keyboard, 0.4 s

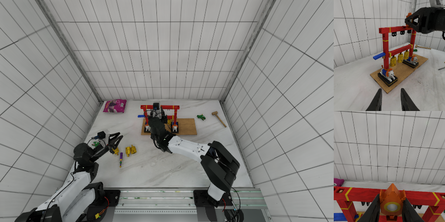R -51 520 455, 2 2 100, 100 -5 -2, 30. L -274 607 324, 67 4 74, 74 -1 -67, 29. Camera 794, -1 77 64, 100 1 0

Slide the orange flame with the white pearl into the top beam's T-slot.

R> f1 x13
